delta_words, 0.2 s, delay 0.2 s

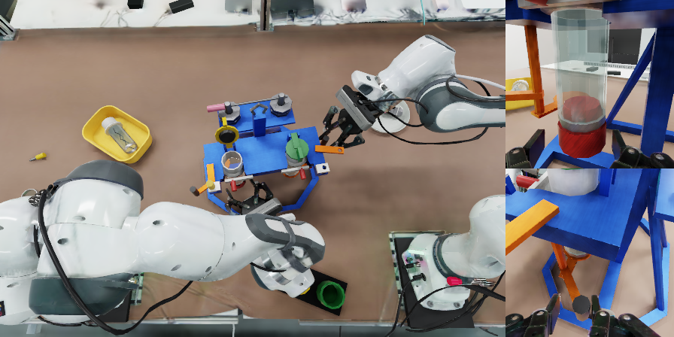R 202 729 336, -56 76 -32, -50 0 87, 36. L -62 800 228, -51 18 84, 86 0 51, 72. Camera 934, -2 94 33, 100 2 0

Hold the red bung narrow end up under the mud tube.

R right 0 tipaway 0 open 1 L left 4 down 1 away 15 cw 1 close 1
